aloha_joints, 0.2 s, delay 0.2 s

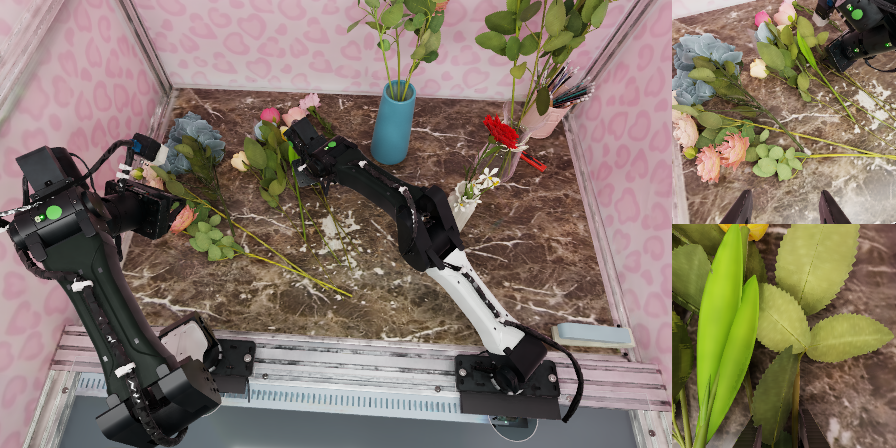R joints 46 157 143 -47 13 19, 459 126 22, 48 20 -85, 40 -92 1, 23. L joints 37 55 71 -78 36 47, 209 334 279, 65 -25 -72, -34 -94 1, 42. Camera -122 28 871, 46 3 -89, 6 -100 0
[0.642, 0.966, 1.239, -1.360, 0.631, 0.820, 0.46, 0.806, 2.737, 2.497, -0.821, 0.225, 0.332, 0.25]

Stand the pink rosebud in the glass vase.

[0.642, 0.966, 1.239, -1.360, 0.630, 0.820, 0.45, 0.794, 2.755, 2.511, -0.840, 0.201, 0.315, 0.23]
